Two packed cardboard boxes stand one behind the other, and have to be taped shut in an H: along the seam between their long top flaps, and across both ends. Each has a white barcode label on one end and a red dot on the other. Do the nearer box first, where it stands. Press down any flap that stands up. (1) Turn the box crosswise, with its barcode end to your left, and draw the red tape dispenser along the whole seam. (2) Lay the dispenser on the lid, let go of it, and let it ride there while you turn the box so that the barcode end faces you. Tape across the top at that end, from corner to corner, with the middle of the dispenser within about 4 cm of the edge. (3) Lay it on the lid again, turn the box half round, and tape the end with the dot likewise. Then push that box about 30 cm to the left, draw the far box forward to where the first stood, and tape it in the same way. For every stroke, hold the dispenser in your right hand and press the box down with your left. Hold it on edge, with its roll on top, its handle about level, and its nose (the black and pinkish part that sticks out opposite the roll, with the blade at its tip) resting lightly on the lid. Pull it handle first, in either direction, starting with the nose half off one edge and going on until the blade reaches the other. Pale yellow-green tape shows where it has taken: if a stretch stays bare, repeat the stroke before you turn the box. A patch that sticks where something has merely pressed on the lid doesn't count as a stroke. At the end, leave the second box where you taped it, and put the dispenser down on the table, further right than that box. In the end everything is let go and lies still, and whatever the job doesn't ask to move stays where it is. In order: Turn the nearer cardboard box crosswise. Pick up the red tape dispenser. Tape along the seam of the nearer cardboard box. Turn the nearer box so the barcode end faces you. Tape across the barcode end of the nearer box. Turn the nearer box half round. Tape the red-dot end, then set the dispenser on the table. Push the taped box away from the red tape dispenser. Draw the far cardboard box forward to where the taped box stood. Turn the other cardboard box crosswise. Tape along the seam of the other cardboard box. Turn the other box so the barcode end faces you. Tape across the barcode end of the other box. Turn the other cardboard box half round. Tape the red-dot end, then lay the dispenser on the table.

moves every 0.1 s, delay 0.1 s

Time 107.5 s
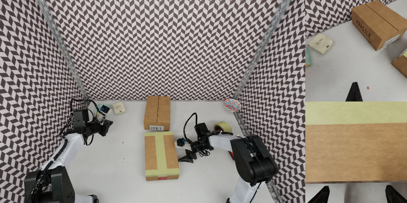C546 R530704345420560495496503600079 L442672375547557568582501442000

R454495510503510500500
R447493510503511501500
R445493509503510501500
R446492510504508502500
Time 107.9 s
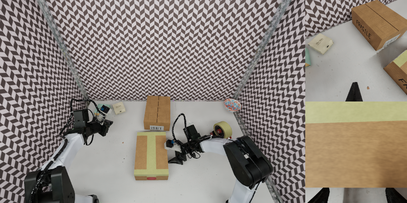C546 R515705343421562497500505600079 L442672375547557568582501442000

R446495512503507501500
R445496515503505501500
R442494518504505502500
R441493518505504502500
